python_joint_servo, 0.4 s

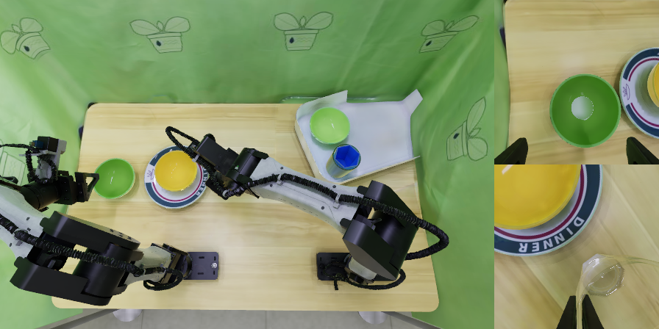R joints 59 105 76 -40 3 3, 225 121 94, 22 28 -93, 82 -58 2, 5. L joints 67 91 71 -65 36 70, 207 461 157, 57 -17 -81, -12 -99 12, 80. Camera 21 44 830, 31 1 -95, 1 -100 -1
right.servo_j([1.023, 1.832, 1.320, -0.700, 0.047, 0.054])
right.gripper.move(0.005)
left.servo_j([1.164, 1.595, 1.243, -1.134, 0.628, 1.217])
left.gripper.move(0.080)

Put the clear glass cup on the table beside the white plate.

right.servo_j([1.024, 1.854, 1.316, -0.693, 0.059, 0.058])
right.gripper.move(0.000)
